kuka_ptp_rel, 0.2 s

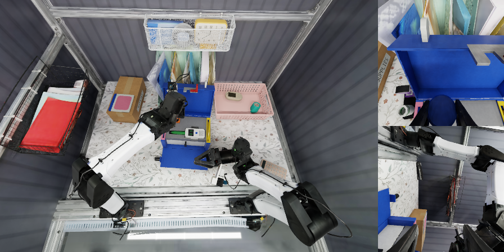R joints 24 74 20 48 -73 -102, 172 -48 196, -12 99 -1, -8 0 100, 57. L joints -41 101 92 -31 -28 -21, 429 45 250, 82 -9 -57, -9 -100 2, 33. Camera 1 1 850, 46 -2 -89, -3 -100 1

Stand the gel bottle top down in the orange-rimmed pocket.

R: GRIP(57.0)
L: PTP_REL {A1 -0.15, A2 -0.20, A3 -0.63, A4 0.65, A5 -0.17, A6 -0.02}
L: GRIP(0.0)
